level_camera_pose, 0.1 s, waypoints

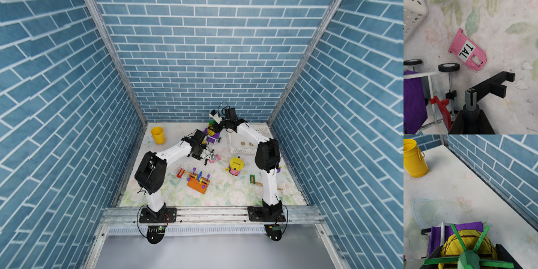R 83 682 674, -67 57 47, 58 1 82, 60. L 22 759 479, 36 88 30, -42 44 -79, 16. Camera 864, 1 76 65, 100 -1 0
R521671418433557547558501582060 L506690370536588530458544421016

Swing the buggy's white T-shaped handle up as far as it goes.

R521671418427557537545500589048 L506690370536588530458545421000
